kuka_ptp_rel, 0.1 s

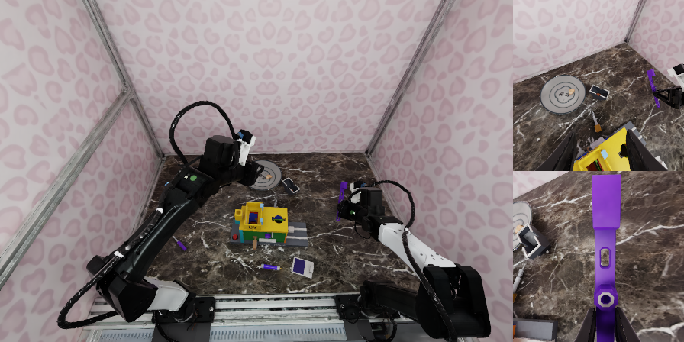R joints 0 67 34 -11 -8 17, 329 -281 109, 69 14 -71, -11 -95 -30, 15. L joints -33 78 87 -39 8 -8, 331 65 355, 63 -58 -52, -57 -80 19, 49. Camera -140 64 874, 66 -1 -75, -2 -100 0

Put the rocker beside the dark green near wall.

R: PTP_REL {A1 2.55, A2 1.96, A3 0.90, A4 4.56, A5 -1.53, A6 -1.57}
R: GRIP(0.0)
L: PTP_REL {A1 -0.46, A2 0.03, A3 0.29, A4 -0.05, A5 -0.19, A6 -0.04}
L: GRIP(49.9)
